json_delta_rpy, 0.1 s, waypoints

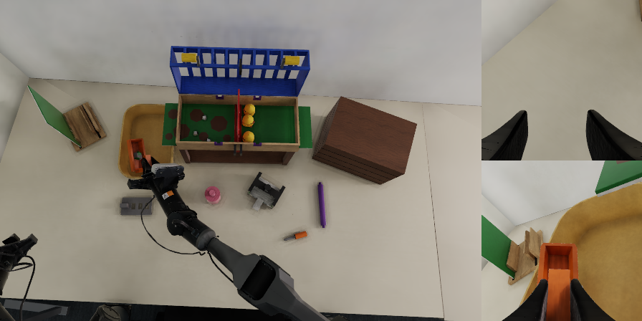R 433 249 107, 77 58 -28, 34 -73 -60, 16. L 183 527 202, 46 41 -79, 62 -78 -4, 43. Camera 195 -3 1002, 28 -2 -96, 5 -100 3

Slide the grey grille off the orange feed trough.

{"right": {"position": {"x": 3.9, "y": 0.0, "z": 10.3}, "rotation": {"roll": 0.5, "pitch": -1.8, "yaw": -0.6}, "grip": 0.00}, "left": {"position": {"x": 15.5, "y": -9.2, "z": 65.0}, "rotation": {"roll": 3.2, "pitch": -9.6, "yaw": -9.4}, "grip": 0.45}}
